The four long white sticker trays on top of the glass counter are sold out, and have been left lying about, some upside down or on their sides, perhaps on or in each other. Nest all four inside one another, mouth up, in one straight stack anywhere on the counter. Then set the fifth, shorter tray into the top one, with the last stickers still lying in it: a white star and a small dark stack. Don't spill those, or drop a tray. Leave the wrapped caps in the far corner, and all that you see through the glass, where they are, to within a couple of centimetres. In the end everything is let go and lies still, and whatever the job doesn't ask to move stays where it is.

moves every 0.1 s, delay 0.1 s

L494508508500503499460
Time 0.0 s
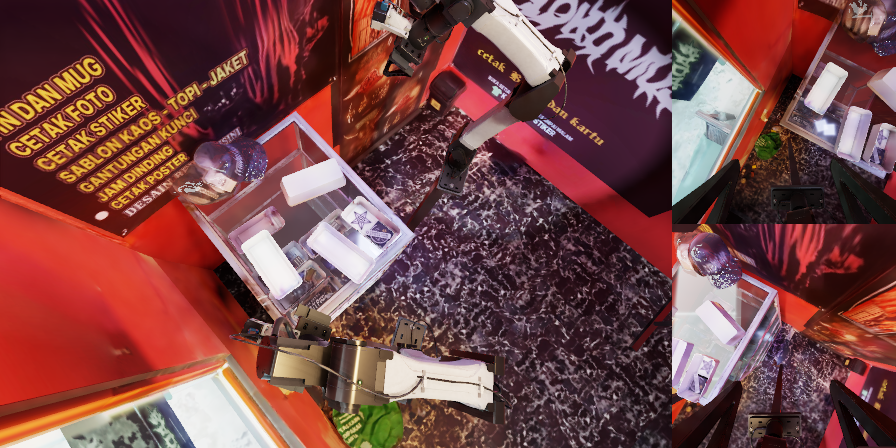C573 R538678416454587518535499594092 L478680247456588516536501593093

L489516515500506497460
L483525523500509496461
L481529526500511495478
L486524523501510496491
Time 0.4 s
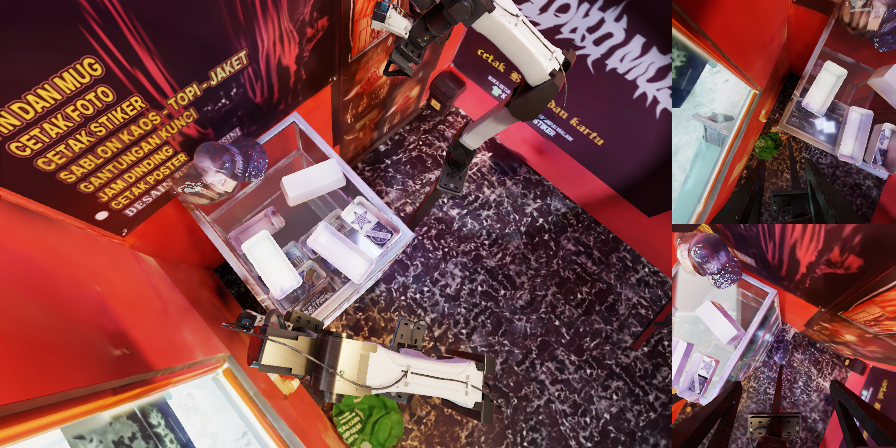C573 R538678416454587518535499594092 L474686251459590517540501591037

L487523525501510496500
L486523528502511496500
L485525529502512496500
L484529529502512495500
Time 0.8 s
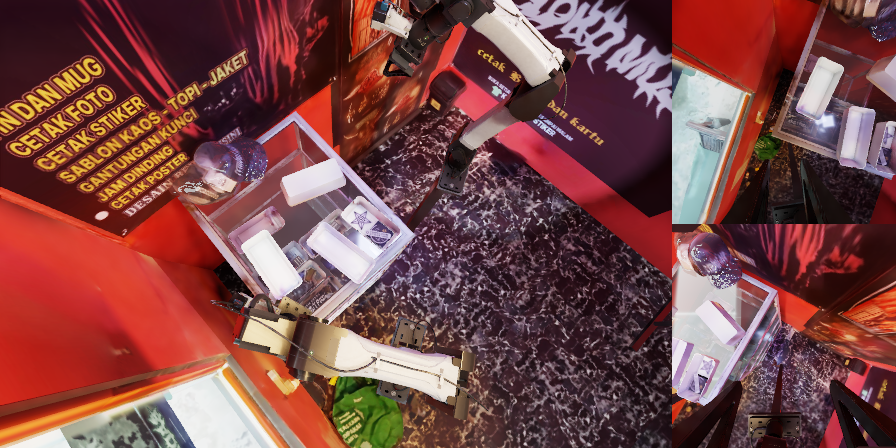C573 R538678416454587518535499594092 L469694259465591521549499587032

L485529530502513496500
L485529531502513496500
L483525532502514497500
L479521534503514499500
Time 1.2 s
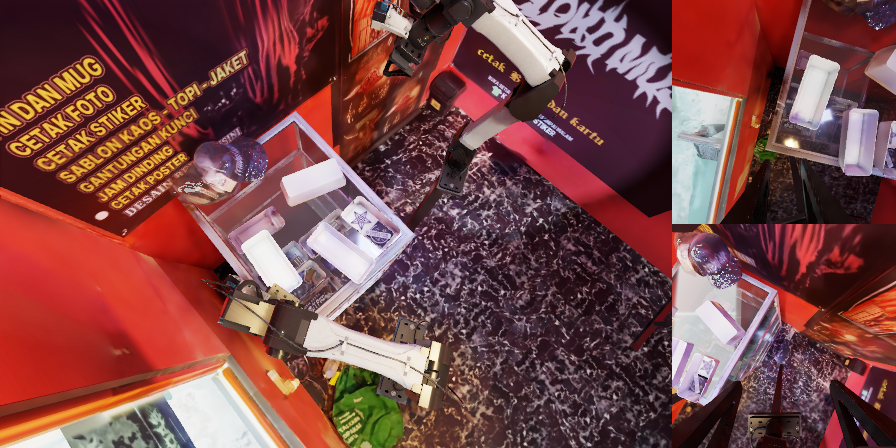C573 R538678416454587518535499594092 L462705267472593524558496581032

L477515534504513500500
L477514534504513501500
L477513535504513501500
L479515534504513501500
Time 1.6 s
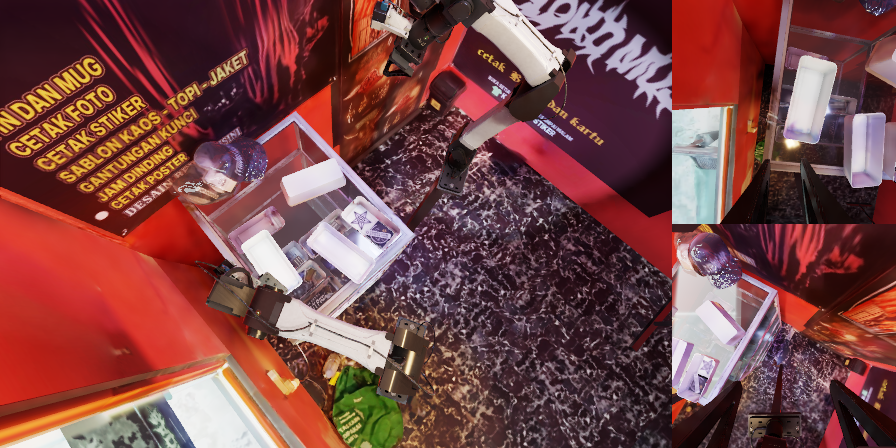C573 R538678416454587518535499594092 L456715276479594527567493574032

L479518534504513500500
L479520534504513500500
L481516532504512501500
L483516530504511500500
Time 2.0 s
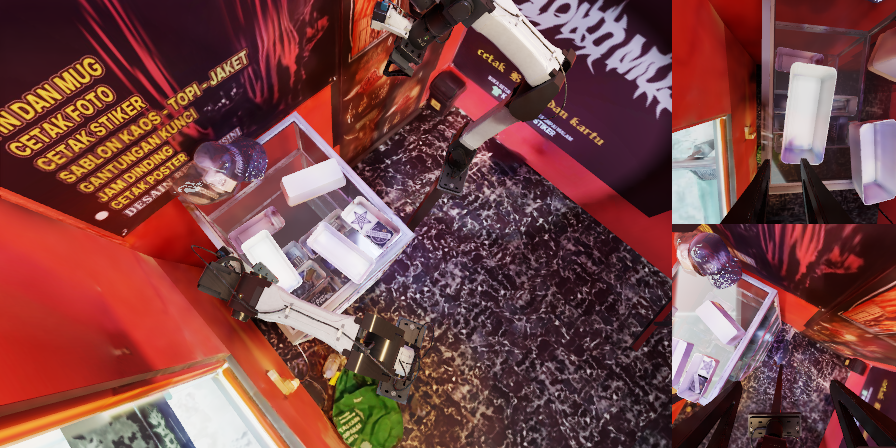C573 R538678416454587518535499594092 L451725284486594530574490567032

L484513527504510501500
L484511525504509501500
L491510518503506500500
L496507513503505499500
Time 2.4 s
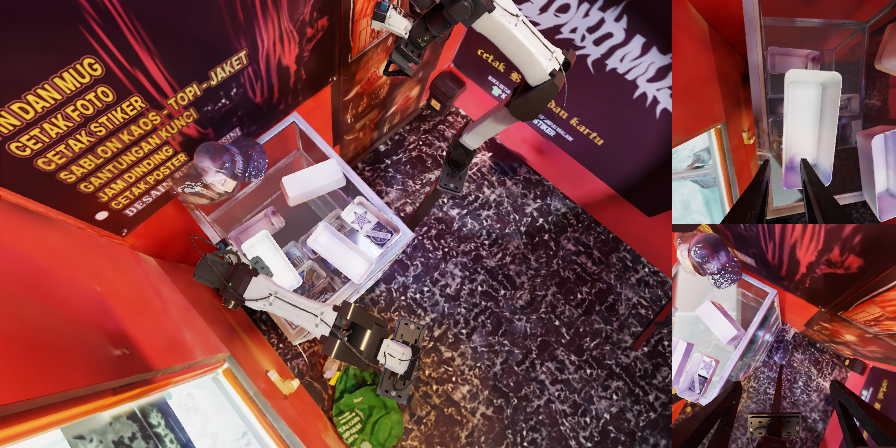C573 R538678416454587518535499594092 L447733290491595530578488561032

L498505510503503499500
L499504509503503499500
L500505508502502499500
L501506507502502499500
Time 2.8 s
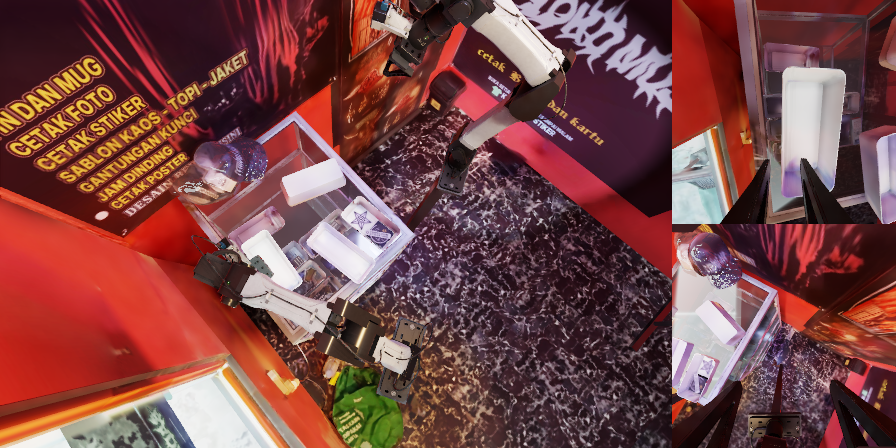C573 R538678416454587518535499594092 L448736290494595530579486560032

L501507507502502498500
L502510506501502498500
L503512506501502497500
L503509506501502498500
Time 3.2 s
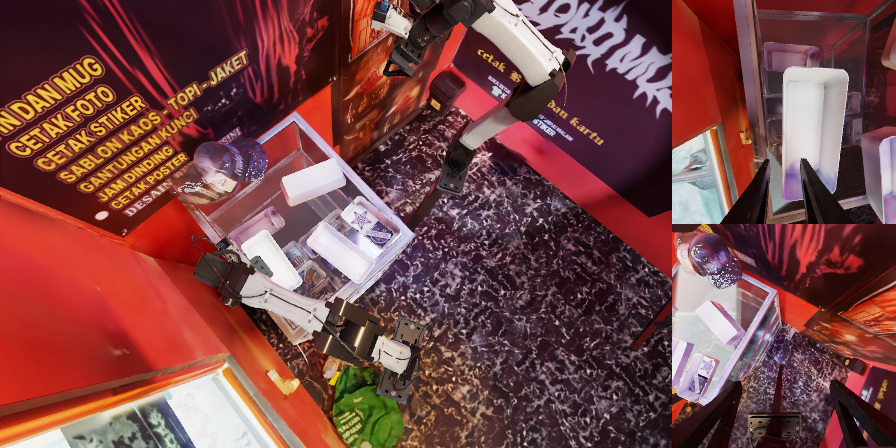C573 R538678416454587518535499594092 L447737290494595530579486560032

L503507506501502498500
L502505506502502498500
L502505506502502499500
L502504506502502499500
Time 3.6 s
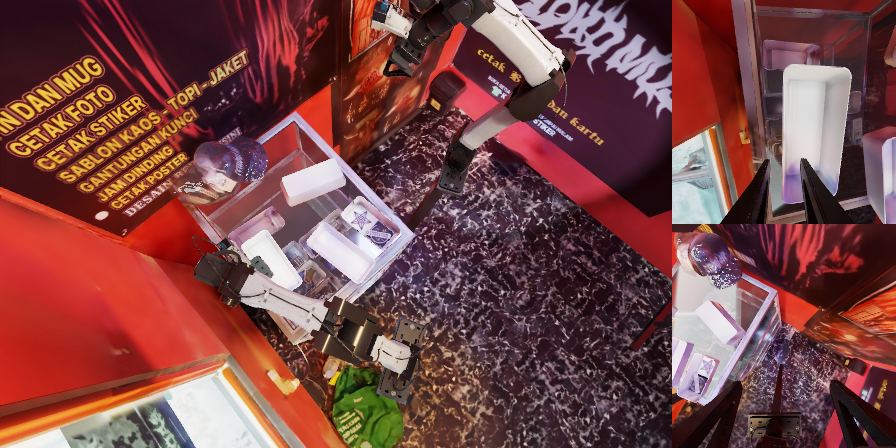C573 R538678416454587518535499594092 L447738290495595530579485560032

L502503506502502499500
L502503506
L501502504
L500501503
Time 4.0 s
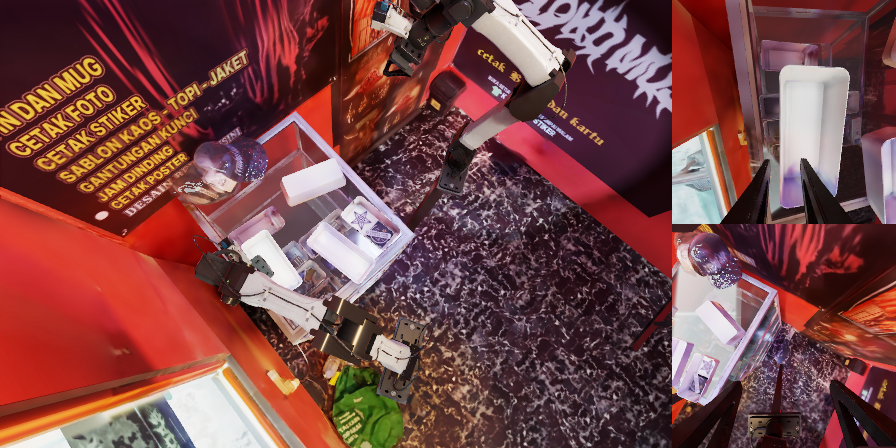C573 R538678416454587518535499594092 L448739291496595531579484559032

hold
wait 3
R495504496500498499500 L500504500499500499500
R491508492500496499500 L500509500499501498500
R485512487500494498500 L500517500498501496500
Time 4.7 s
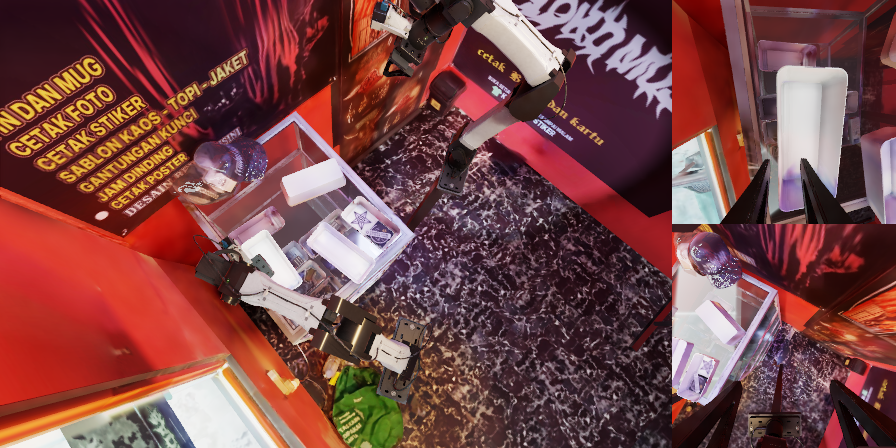C573 R538679415455588517534499594092 L448740292497595531579483558032

R479514485500493498500 L500522500498500496500
R476516483501493498500 L499519500499500497500
R476519483501493497500 L498515501499500498500
R476520482501492497500 L499510500
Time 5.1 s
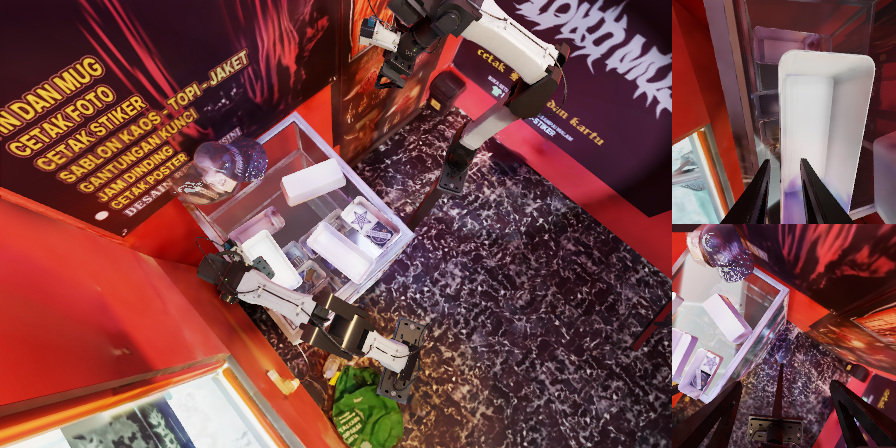C573 R532684410455589512525500597092 L449748292502596530579480558032

R476520482501492497500 L499508500
R475521481501492497500 L498504500500500500468
R475521480502492497500 L499502500500500500468
R474521479502492497500 L500501499500500499490
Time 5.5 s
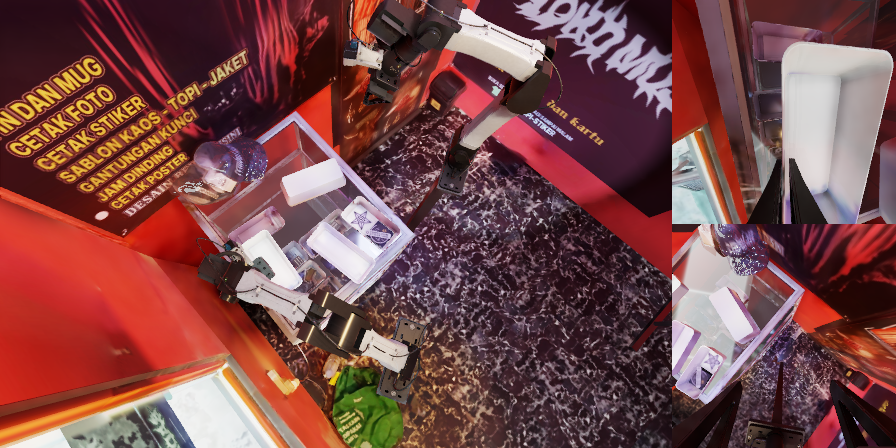C573 R523690403457590507515499599092 L448750292503596529579480558006

R474522479502491497500
R474522479502491497500
R475523478502491497500
R471515478502491500500 L498492500500500502499
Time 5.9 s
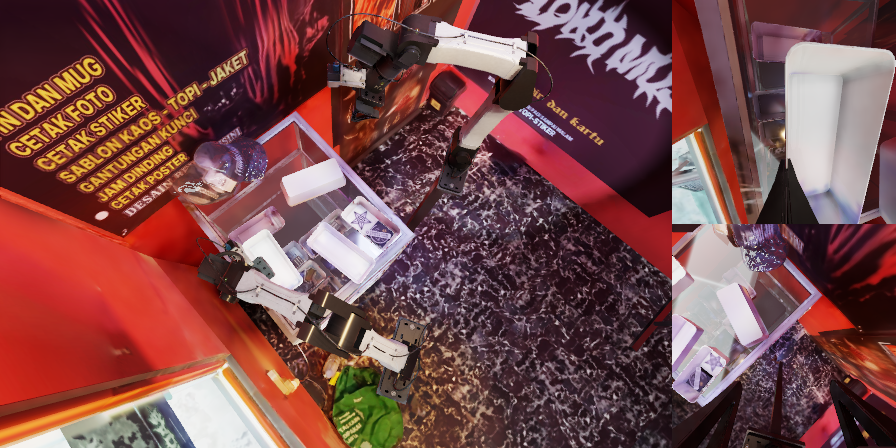C573 R515698396459591503504498600092 L448750292503596529579480558002

R468508478502491502500 L497483500501500504498
R468509478502491502500 L497477500502499504498
R467509477503490502500 L498471500502500505498
R469510477503490502500 L506459500504498506498
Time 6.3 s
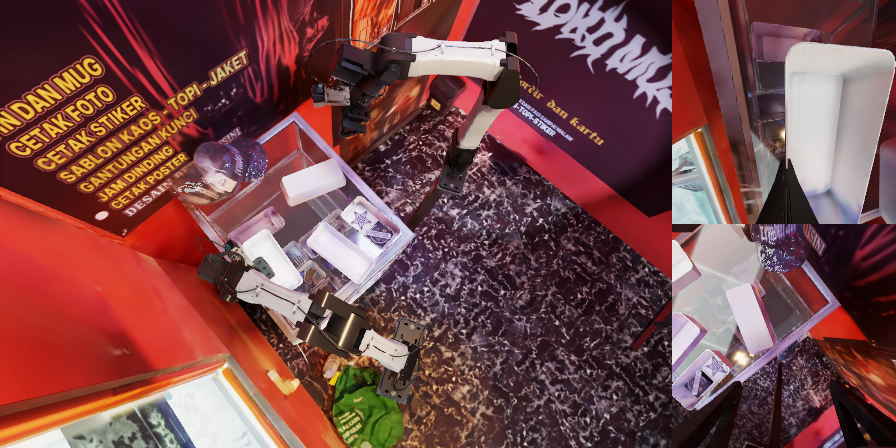C573 R506704388461592499495499600092 L449750292503596529579480558002

R470510478503490502500 L513447500505496507498
R476505484502492502500 L514447500505495507499
R477503486502493502500 L521450502506494506498
R476502485502492503500 L529458502506493503498
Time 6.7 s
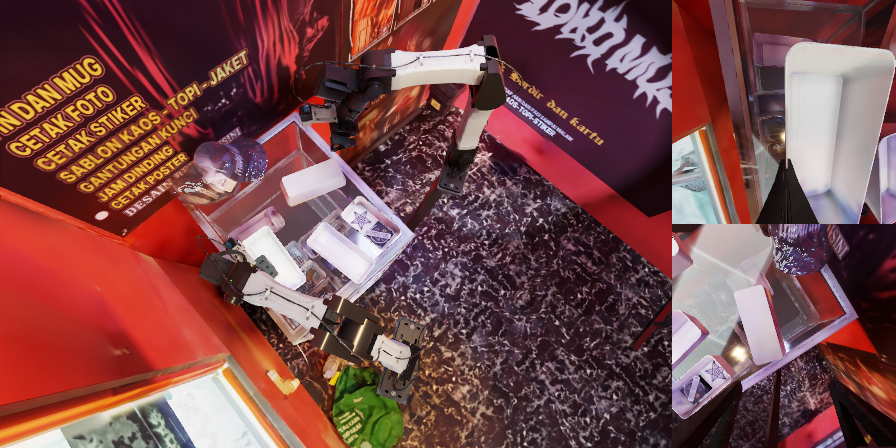C573 R499711382464593497486498599092 L452740292499595532579481559002

R475504482502491503500 L533460501506492502498
R476507481502491503500 L534460504507492504499
R476507481502492503500 L537463505507491505498
R477506481501492503500 L541467506507491504498
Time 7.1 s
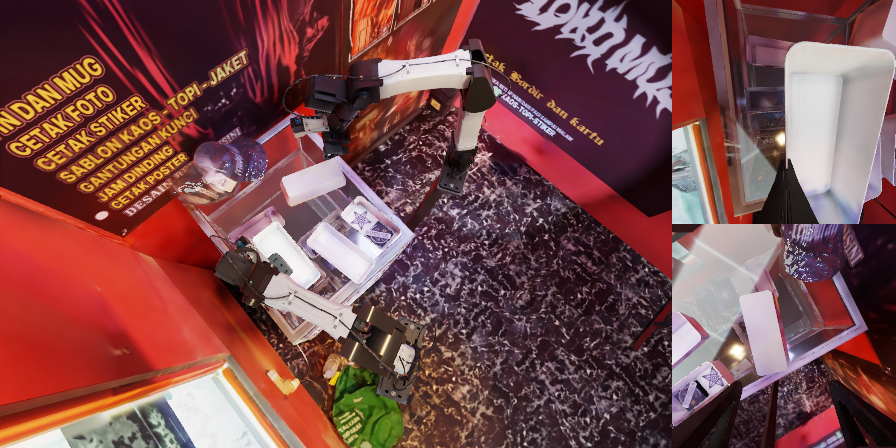C573 R494715378465594495480497598092 L462731292496593535576480562002

R481501486501493503500 L529475504505492502498
R481502486501493503500 L529481503505492502498
R479502484501493503500 L533487503505491502498
R477506481501492502500 L543487504505491503498
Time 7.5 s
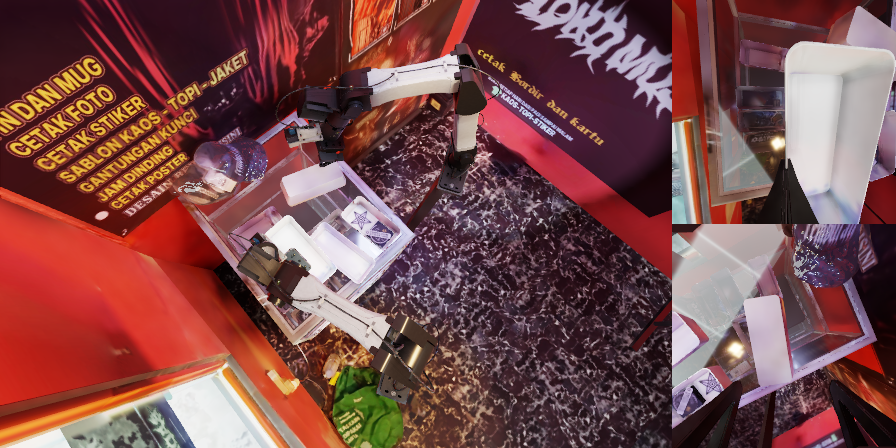C573 R490719374466594494475497597092 L473727294493592539573478564002

R482504485501493502500 L529485503504492503498
R482504485501493503500 L527489501503491504498
R480504484500493503500 L530497501503490504498
R479506482500493503500 L537500501503490503498
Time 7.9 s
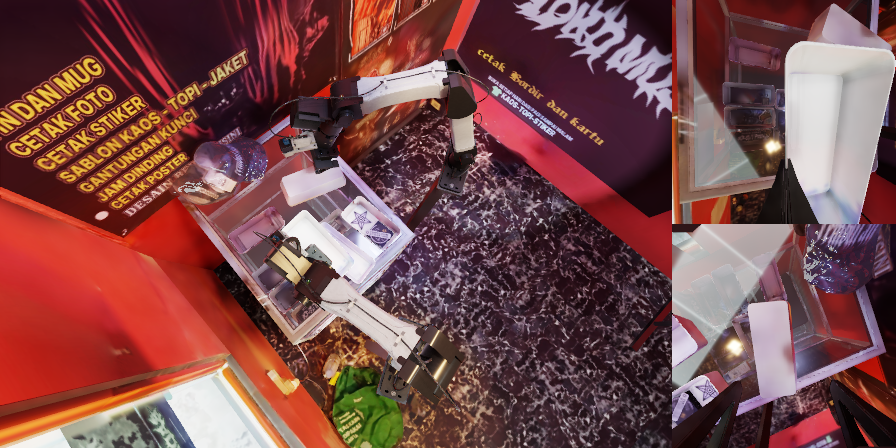C573 R486723371468595494470496595092 L485725297490590543572476566002

R480510482500493502500 L534500501503489503498
R482510482500493501500 L528501499502489503498
R482507484500493502500 L523503498501489502498
R488508487500494501500 L511504496499490502498
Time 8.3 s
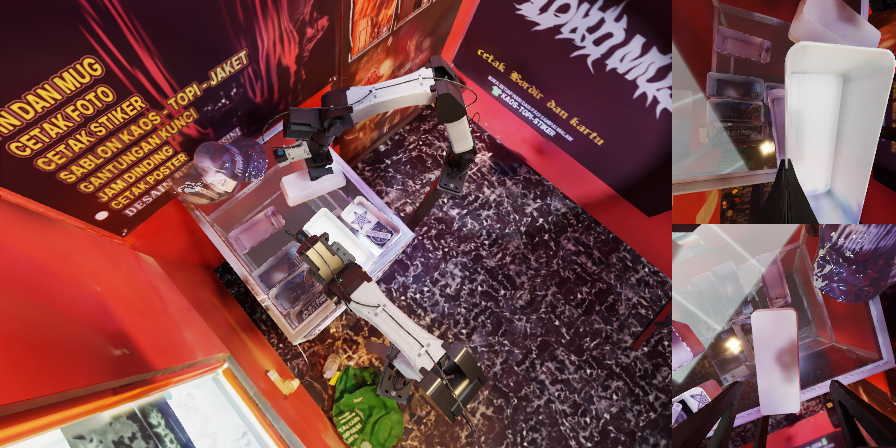C573 R482728368470595493466496594092 L498728300488589545569475568002

R493508491500496500500 L501505495499492501498
R496508492499497500500 L496505494498493501498
R497509492499497500500 L496505494498495501498
R498510493499497499500 L496506495497496501498
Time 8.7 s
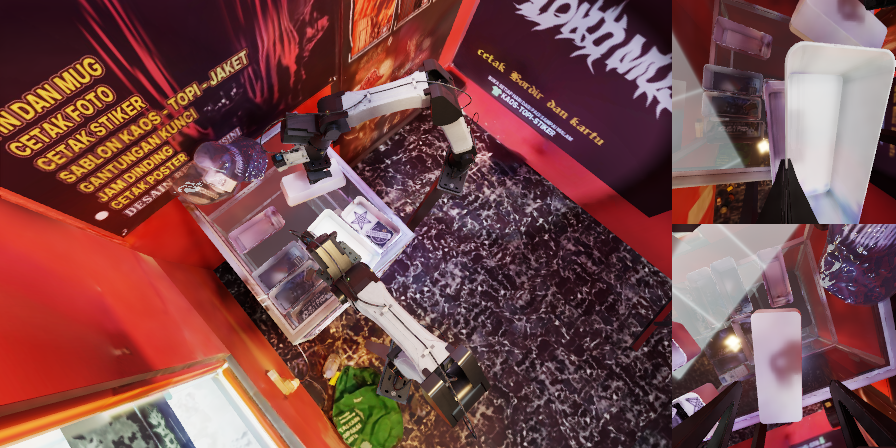C573 R482731367472596493464496593092 L500730300487589543566475571002

R501513493500497497500 L496507495497496501498
R502515493500497497500 L496506495497496501498
R502515493500497497500 L496506495498496501498
R501514493500497497500 L497506496498496501498
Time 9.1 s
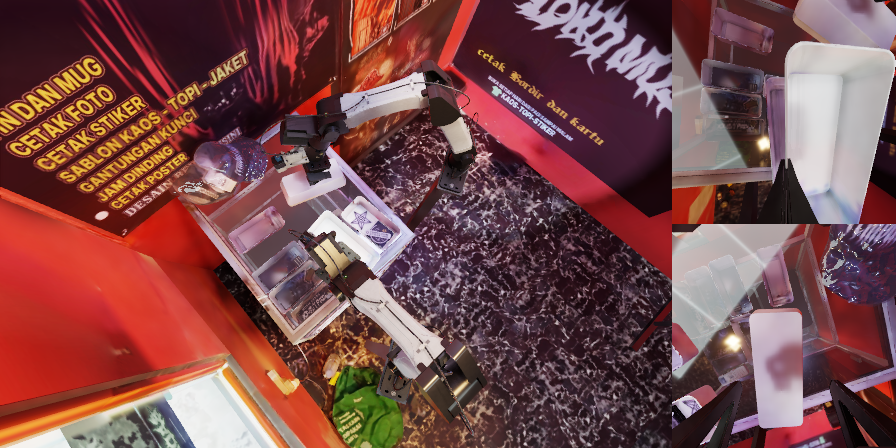C573 R482733367473596493464497593092 L500732300489591541565476572002

R500511493500497498500 L497505495498496501498
R500509493499497498500 L497503495498497501498
R499506493499497499500 L497501495499497502498
R499506493499497499500 L497500495499497502498
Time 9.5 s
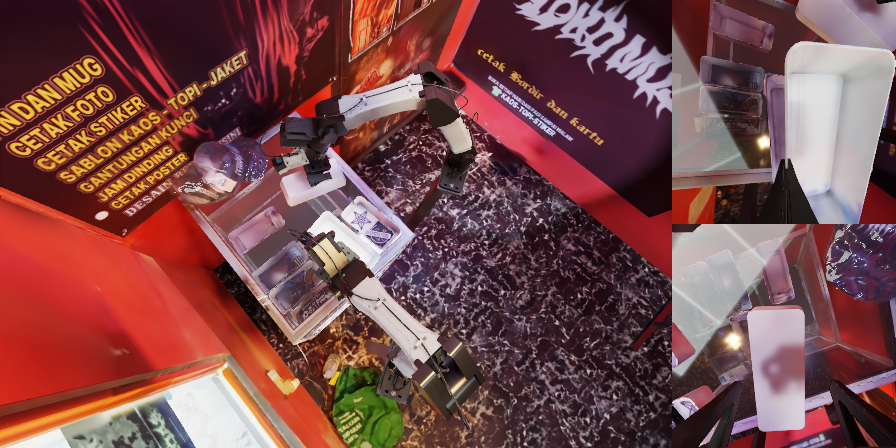C573 R482734367474596493464497593092 L500733300490591540565476572002

R499506493499497499500 L497500495499497502498
R499505493500497499500 L497500495499497502498
R499503494 L497499496499497502498
R498500496 L497498497500498502498
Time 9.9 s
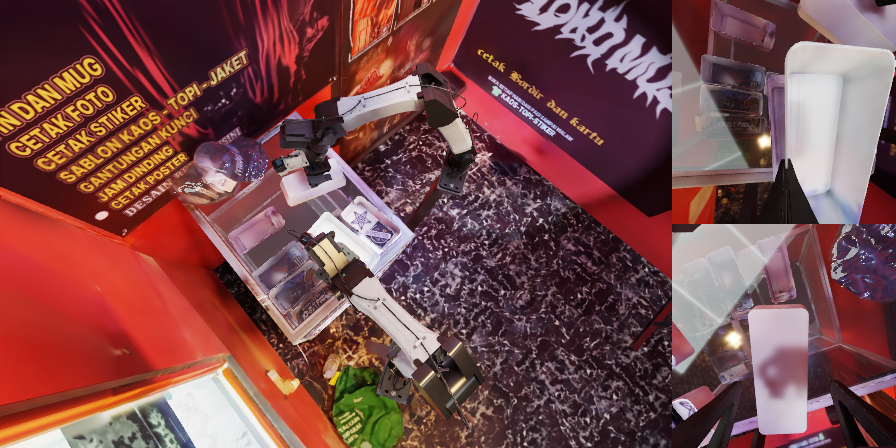C573 R482736366476597493463498593092 L500734299489591539564477573002

R498497498 L498497498
R498497500 L499497499
R498497500 L499496500
R498497500 L500497501
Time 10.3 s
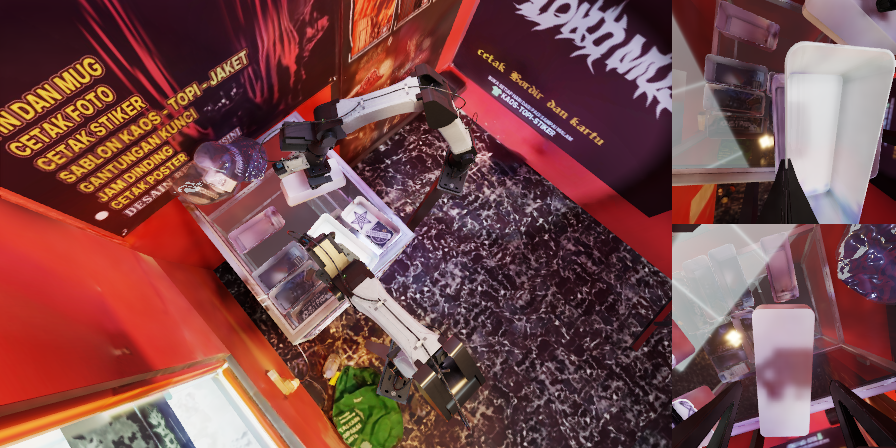C573 R482737365477597492461498592092 L500734298488592538564478574002

R498497500
R498497500
hold
hold
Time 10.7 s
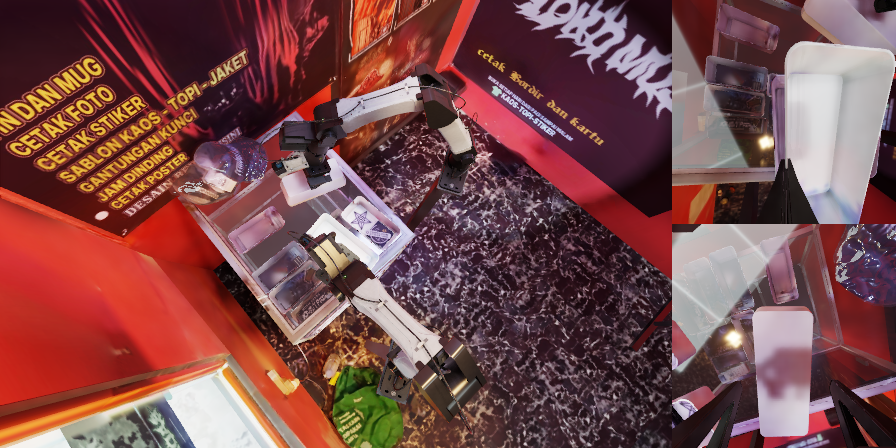C573 R482736365476597492461498592092 L500734298487591539564478574002

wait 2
R501506500499500499500 L499504500499499499498
R502511499499500498500 L499509499497499499498
R502520499499500496500 L499519499494499497498
R502528499500500494500 L499529498492499494498
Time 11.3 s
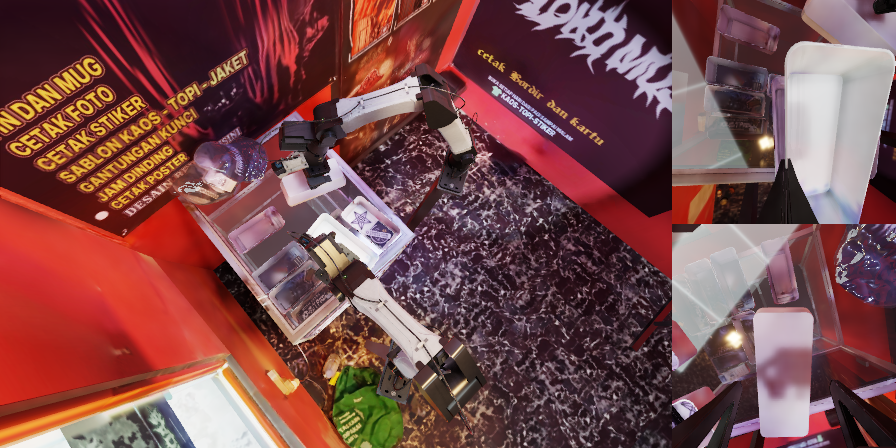C573 R482736365476597492461498592092 L499734299487591539563478574002

R502529500500500494500 L500532498492500493498
R501524500500500496500 L500527499493500494498
R499515500 L501520499495500496498
R499510500 L501517499496500497498
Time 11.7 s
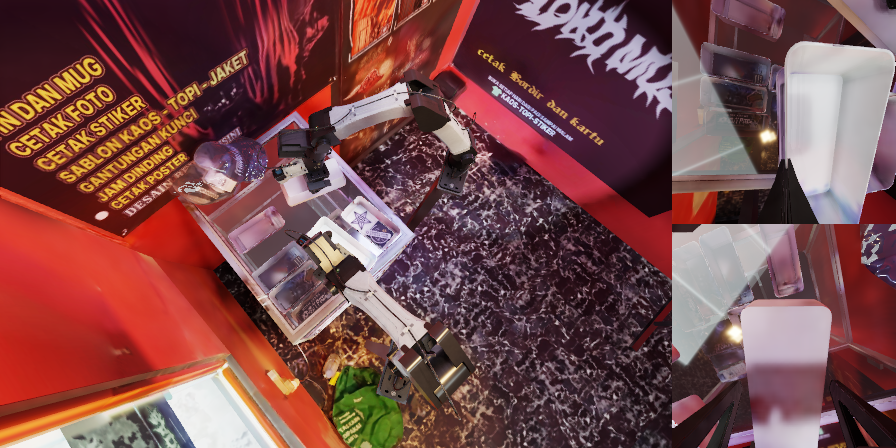C573 R482744365482598492461500592092 L499741298491594533562479576002

R501509500500500498500 L501512499497500498498
R503510500 L502512497496500497498
R503509500 L502511497496500497522
R502505500 L502510497497500497522
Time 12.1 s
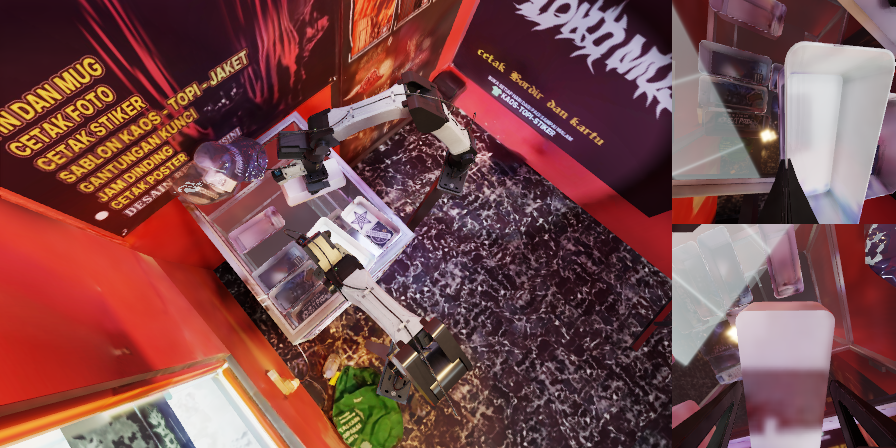C573 R481746364482598492461500592092 L499742299492594532562480576005

R502503500 L502509497497500498514
R502502500 L502509497497500498500
R502503500 L502508498497500498500
R502502500 L501505498
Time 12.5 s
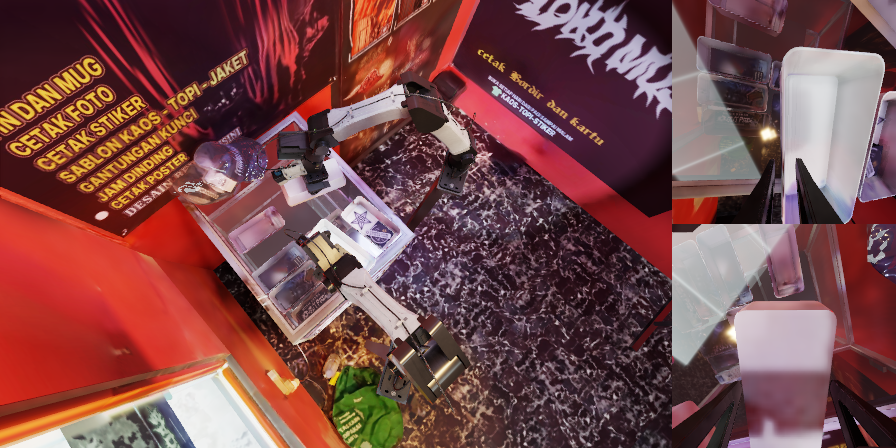C573 R482746364482598492461500592092 L499744298493595531561480576023

R502503500 L501502498
R502502500 L500500499
R502502500500500499472 L499494500502500501500
R502502500500500500472 L499488501503500503500
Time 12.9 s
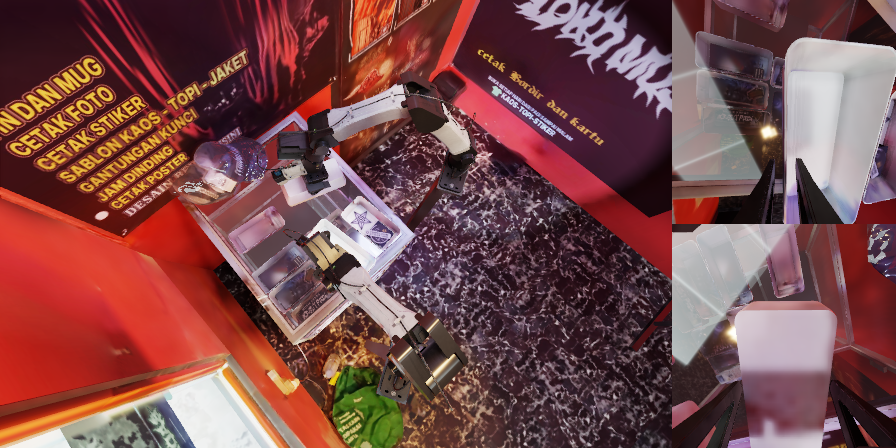C573 R482746364482598492461501592085 L499745298494595529561481577023

R502502501500500499486 L500485501503500503500
R502502501500500499488 L500483500504500503500
R502502501500500500488 L500479501505500504500
R501502501500500500488 L499476501506500505500
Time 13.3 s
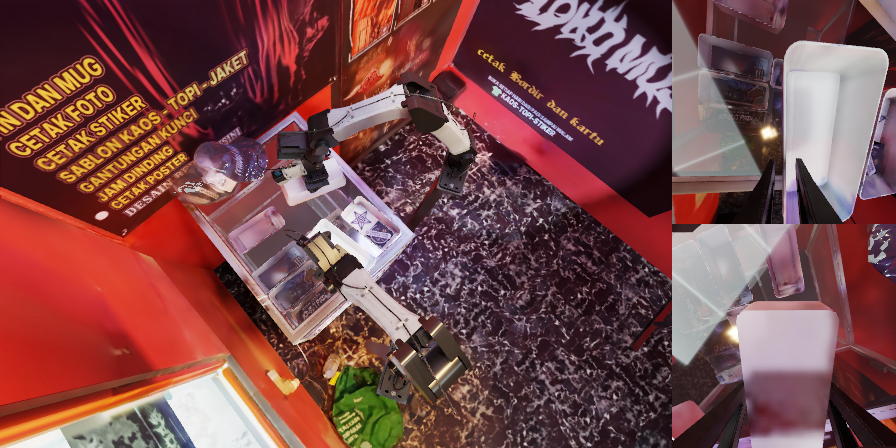C573 R482746364482598492461501592077 L499743298492595530561480576023

R501495501500500501490 L499480502505500504500
R500487501500500503490 L499486502504500503500
R500481501499500504490 L499491501503500502500
R501475501499500505490 L499491501503500502500
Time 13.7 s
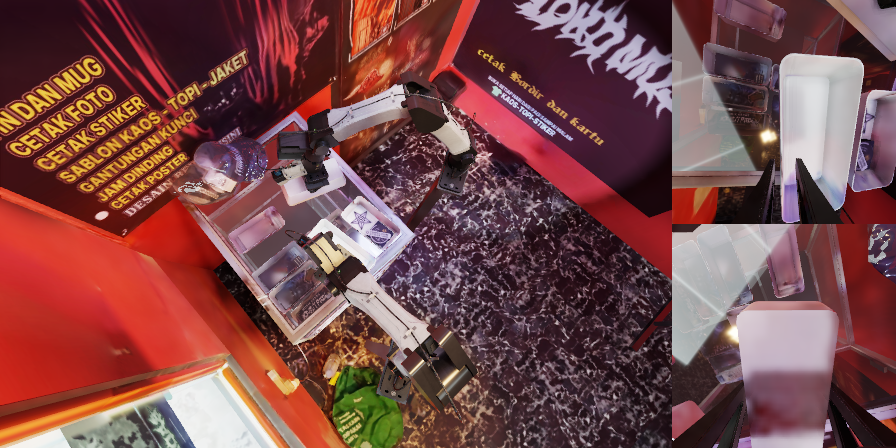C573 R482746364482598492461501592077 L499739298490594533562480576023

R501470501499500506490 L500492501503500502500
R500466501499500506490 L500492502503501502500
R499467500499500507490 L500494501
R497466500499500508490 L500498500
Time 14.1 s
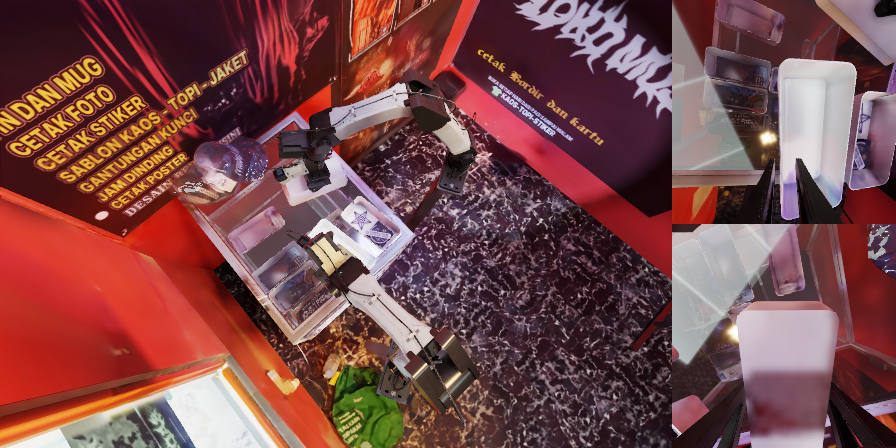C573 R483745364483598492461501592077 L499738298489593534562479576023

R496466500499500508490
R496466500499500508490
R496466500499500508490
R497466501499500508490
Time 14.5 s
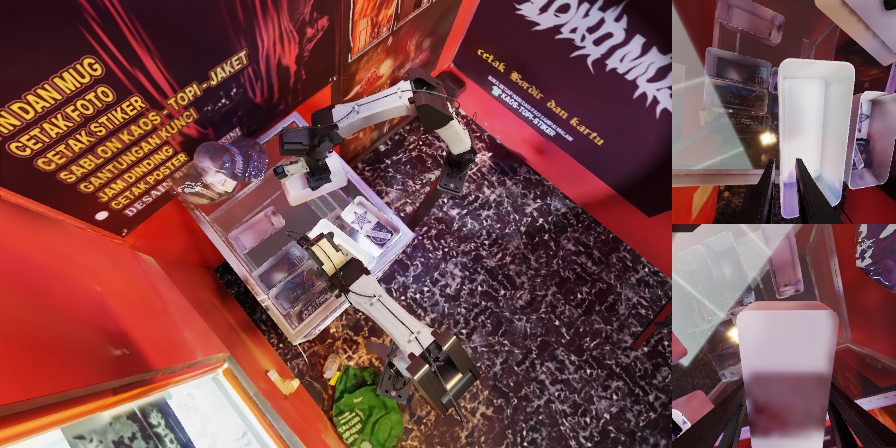C573 R483742364480598491461500592077 L499738298489593535562479576023

R497466501499500508490
R498468501499500507490
R498472501499500506490
R498475501499500505490
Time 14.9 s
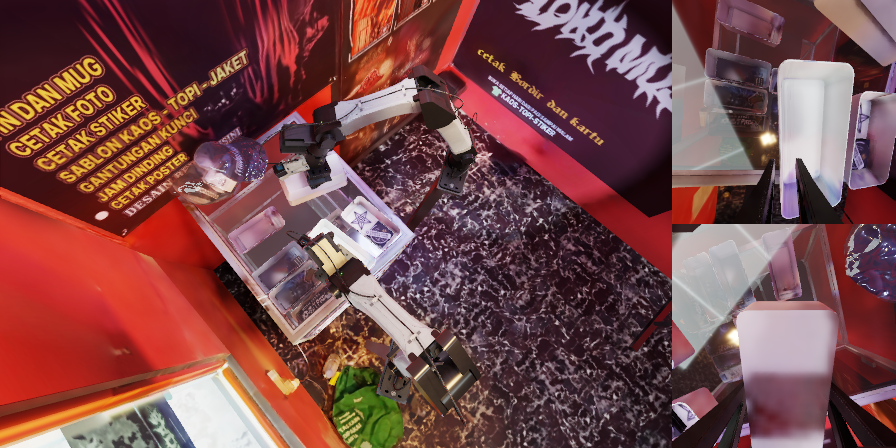C573 R483739364478597491461500592077 L499737298488593535563479575023

R497475501499500506490
R497475501500500506490
R497475501500500506490
R497478501500500505490
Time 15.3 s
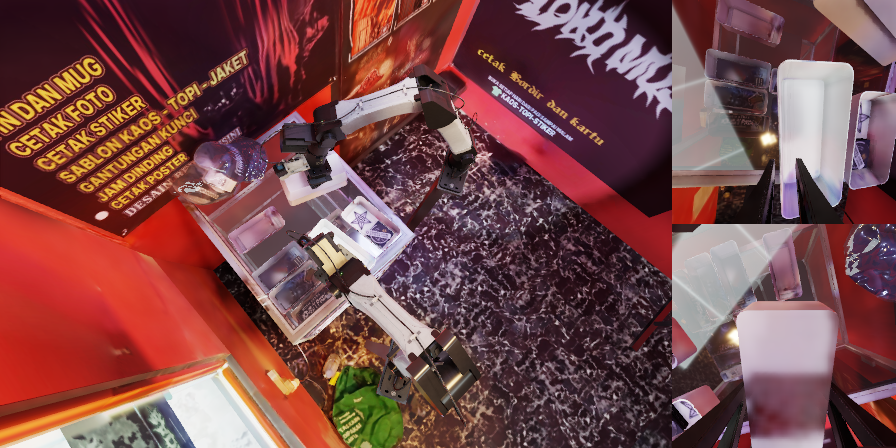C573 R483737364477597491461500592077 L499737298488593535563480575023

R497485501500500504490
R497493501
R497497501
R497498501
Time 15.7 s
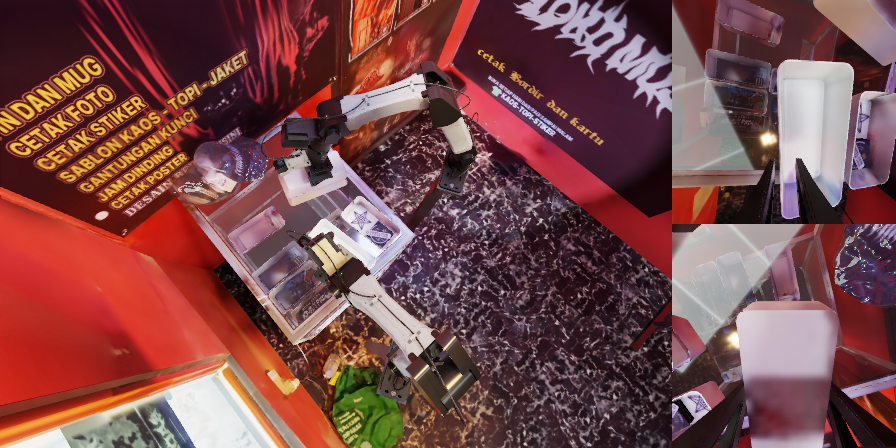C573 R483733364474596490461499592077 L499737298488593535563480575023

R497498501
R497498501
R497499501
hold
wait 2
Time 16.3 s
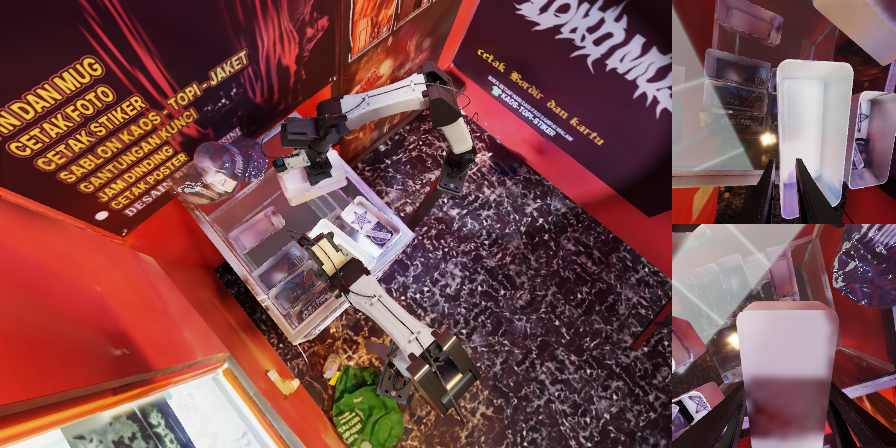C573 R482732364474596490461499592077 L499737298489593535563479575023

hold
L500498507497499502500
L499495514495499503500
L496495523491498506500
L491496531489496509500
L489502530489494510500
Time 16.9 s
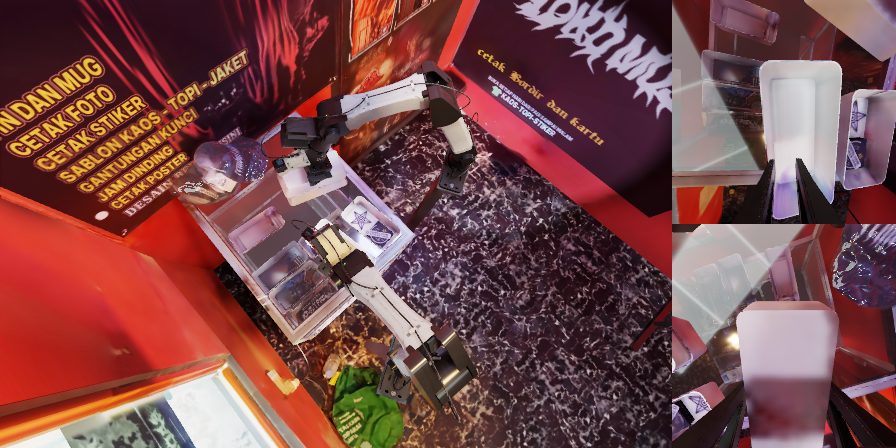C573 R482732364474596490461499592077 L501737303488594531565484574023

L488507525489493510500
L487513516492493509500
L488517512494494508500
L488520507496495506500
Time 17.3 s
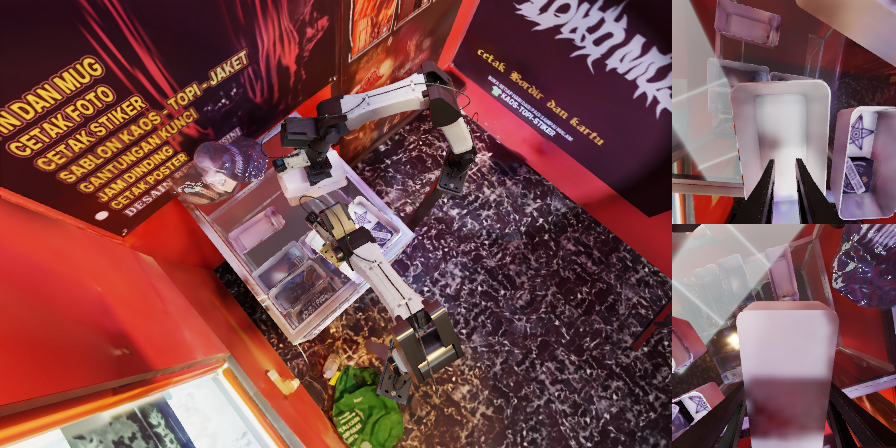C573 R482732364473596490461498592077 L501740310481596523565495576023

L492523503496496504500
L495520498496496502500
L498521495495497501500
L498521496496497501500
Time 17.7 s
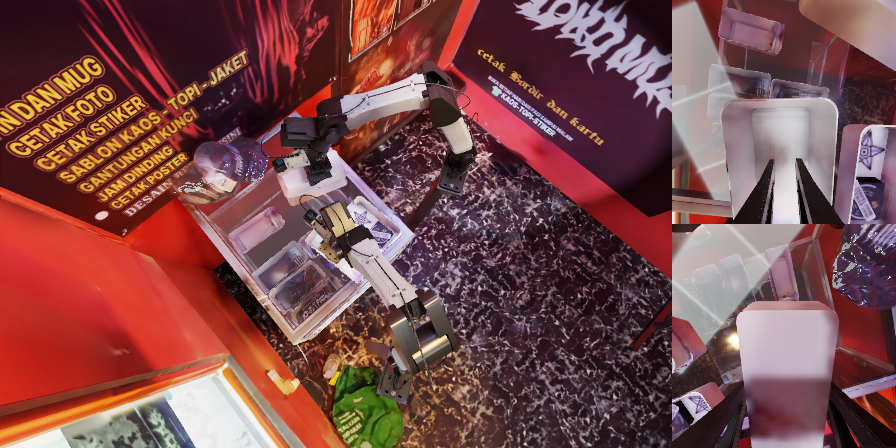C573 R482732364473596490461498592077 L499744312477595523564497577023

L499521496495498501500
L500520494495498500500
L499519495495498500500
L499517496496498501500
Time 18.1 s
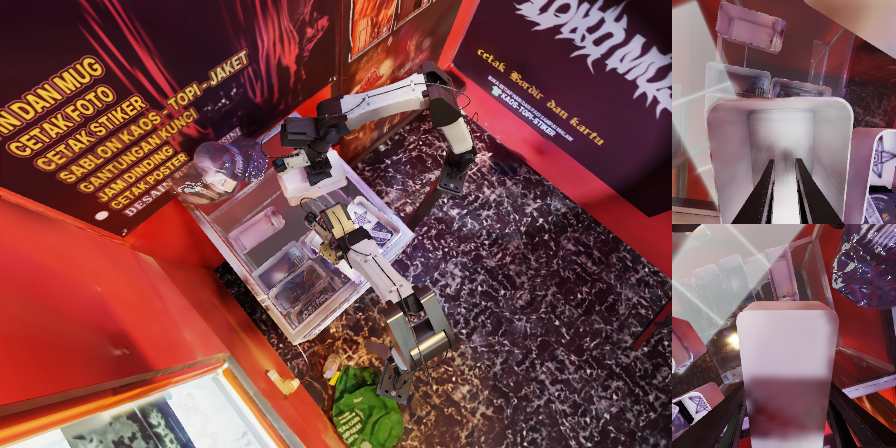C573 R482732364473596490461498592077 L498748312477595523564497577023

L499518496496498501500
L499518495495498500500
L499515495495498500500
L500514495495498500500
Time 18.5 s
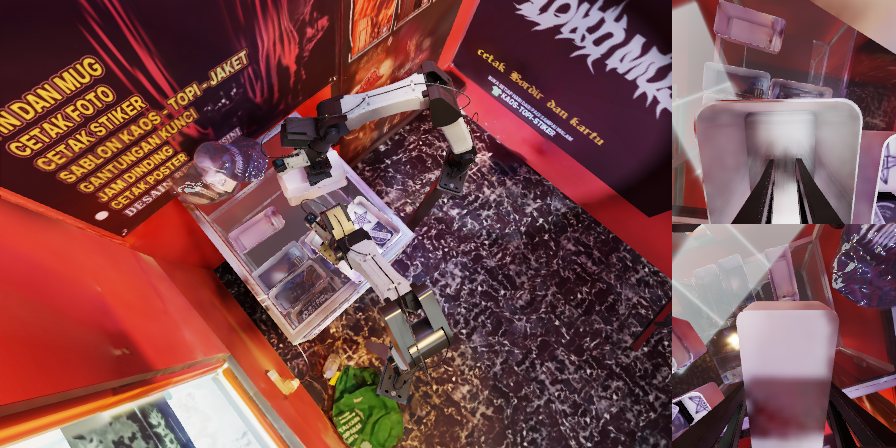C573 R482732364473596490461498592077 L498750313477594523564497577023

L500513494495498500500
L500513494495498500500
L499513494495498500500
L500513494495498500500
L500512494495498500500
L500512494495498500500
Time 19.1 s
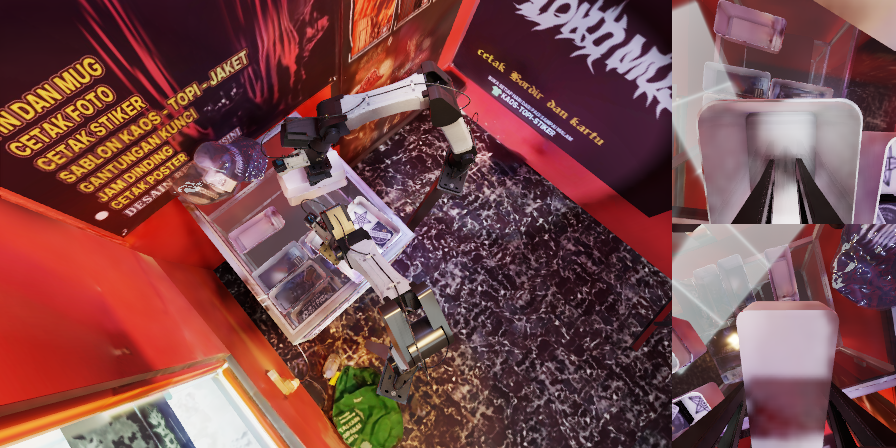C573 R482732364473596490461498592077 L498750313476594523563497577023

L500511495496498500500
L500510495496498499500
L500510495497499499500
L500509495497499499500
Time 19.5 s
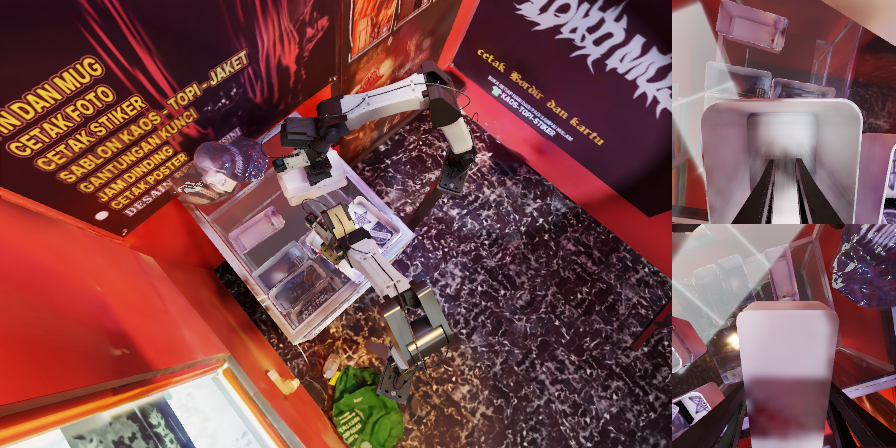C573 R482732364473596490461498592077 L498751313475594522563499578023

L500510495497499499500
L500509495497499499500
L500509495497499499500
L501509495497499499500
L501509495497499498500
L501509495497499498500
L501509495497499499500
R499485499498500503490 L501505496
R498470499496501505490 L500501496499499500500
R496456498495501508490 L499497497
R499458498495500507490 L500497497
R510465496491501504490 L499491497501499501500
